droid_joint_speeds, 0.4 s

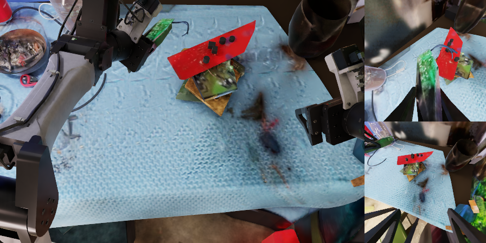R joints -20 71 73 -56 -27 -31, 320 -261 253, 64 25 -72, 35 -94 -1, 91. L joints -12 111 92 -24 18 22, 513 72 177, 61 -43 -67, -64 -77 -8, 40. Camera -2 6 847, 44 -2 -90, 0 -100 2

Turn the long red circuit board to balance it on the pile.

[0.00, 0.00, 0.00, 0.00, 0.00, 0.00, 0.00, -0.44, 0.45, 0.69, -0.24, -0.31, -0.25, 1.00]
